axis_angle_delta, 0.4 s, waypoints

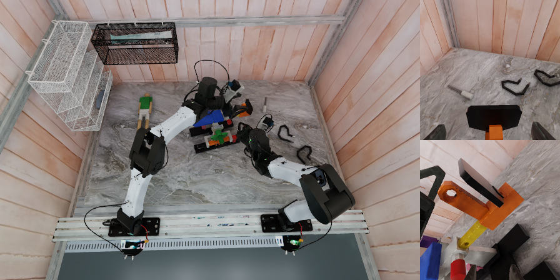R 378 -151 143, 92 22 -32, -11 -64 -76, 29. L 454 -146 212, 23 -92 -30, -97 -25 1, 75. Camera -148 -5 966, 49 0 -87, -2 -100 -1

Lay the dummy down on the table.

right position: 0.0 0.0 0.0; rotation: 0.13 -0.02 0.99 0.1; gripper: 2.9
left position: 2.5 15.0 3.3; rotation: 0.27 0.35 0.90 23.4; gripper: 7.5
